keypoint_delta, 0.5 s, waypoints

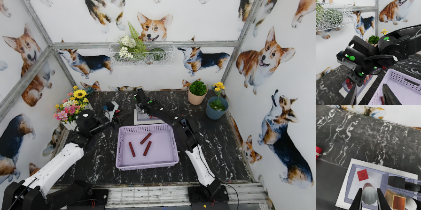R -98 777 630, -22 74 63, 94 -1 34, 21. L -162 595 448, 75 11 65, 65 6 -76, 38. Camera 889, 0 77 64, 100 0 0

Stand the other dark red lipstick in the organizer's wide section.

R500521500511500505491500498 L500500500503500497497500503
